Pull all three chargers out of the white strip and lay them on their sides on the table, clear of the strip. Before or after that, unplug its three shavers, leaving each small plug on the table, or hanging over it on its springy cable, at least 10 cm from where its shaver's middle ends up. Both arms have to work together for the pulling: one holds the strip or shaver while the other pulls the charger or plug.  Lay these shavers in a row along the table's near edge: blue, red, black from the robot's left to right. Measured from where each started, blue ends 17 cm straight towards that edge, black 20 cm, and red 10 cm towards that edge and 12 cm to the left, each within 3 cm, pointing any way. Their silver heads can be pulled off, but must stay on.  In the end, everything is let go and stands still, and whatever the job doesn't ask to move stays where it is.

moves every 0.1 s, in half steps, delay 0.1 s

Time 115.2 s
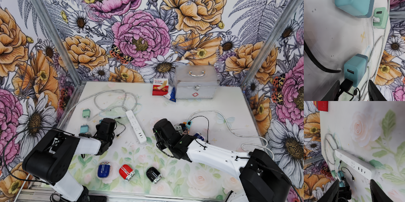C551 R500685346469570565531572438049 L427703366469558575480419555042

L515430449488518527510
L503432456484518531515
L498446466480518533510
L491478481480512527505
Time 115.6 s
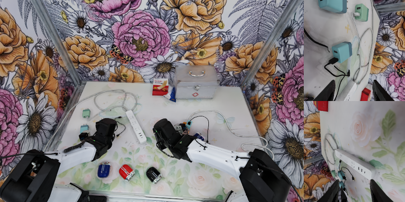C551 R500685346469570565531572438049 L430689360471555578492417556061

L493498486481508521500
L495510490487504513500
L498508496491504509500
L500502502496502506500
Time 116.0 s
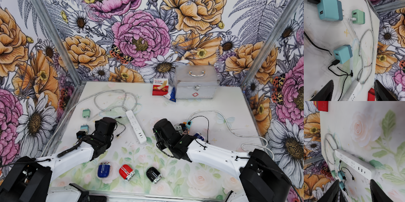C551 R500685346469570565531572438049 L429688358469558575498421561061

hold
L500498504
hold
hold
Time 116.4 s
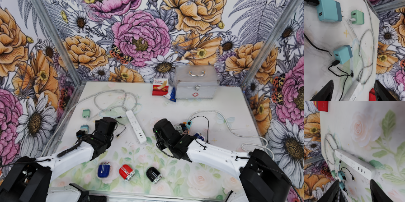C551 R500685346469570565531572438049 L429688359468558575501421561061

L500504500
hold
hold
hold
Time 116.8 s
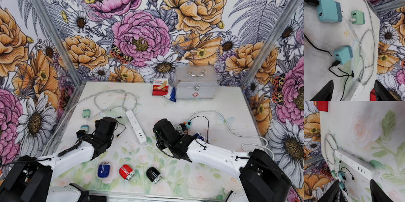C551 R500685346469570565531572438049 L429688359468558575501421562061

hold
hold
hold
hold
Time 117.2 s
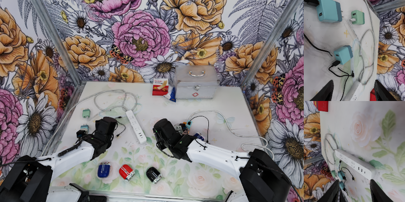C551 R500685346469570565531572438049 L429688358468558575501421562061

hold
hold
hold
hold
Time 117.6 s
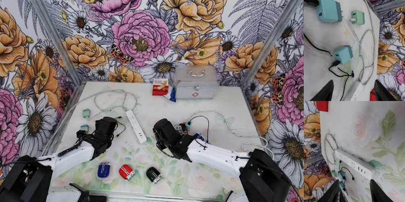C551 R500685346469570565531572438049 L429688359468558575501421562061

hold
hold
hold
hold
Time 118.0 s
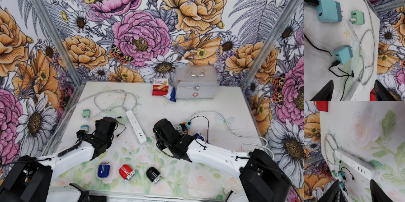C551 R500685346469570565531572438049 L429688359468558575501421562061

done
